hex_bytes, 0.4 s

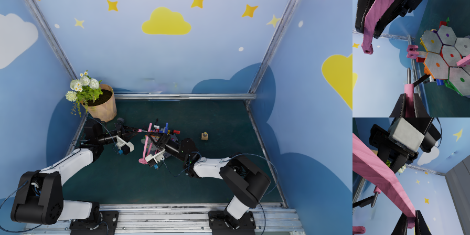R -113 615 408, -87 -19 46, 3 -94 -34, 8. L -189 662 459, 89 17 42, -7 97 -25, 12. Camera 889, 0 77 63, 100 0 0

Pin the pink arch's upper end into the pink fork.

7EE7607EB8857D6828FFF7FE804802800800800FFF
